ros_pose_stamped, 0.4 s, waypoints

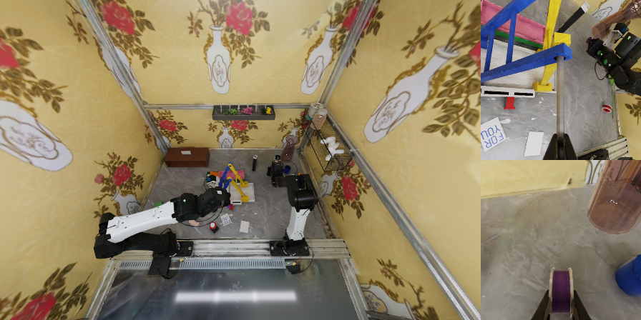R 492 -295 65, 82 -14 -55, -18 -98 -2, 20. L 184 9 256, 62 -45 -64, 0 -82 58, 6. Camera -134 -53 893, 65 0 -76, 0 -100 -1
right_pose: {position: {x: 0.4925, y: -0.2950, z: 0.0649}, orientation: {x: 0.877, y: -0.085, z: 0.472, w: 0.036}}
right_gripper: {position: 0.0197}
left_pose: {position: {x: 0.1842, y: 0.0093, z: 0.2558}, orientation: {x: 0.901, y: 0.099, z: 0.311, w: 0.285}}
left_gripper: {position: 0.0062}

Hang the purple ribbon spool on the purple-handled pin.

right_pose: {position: {x: 0.4431, y: -0.2327, z: 0.1234}, orientation: {x: 0.867, y: 0.115, z: 0.478, w: -0.084}}
right_gripper: {position: 0.0000}
left_gripper: {position: 0.0000}
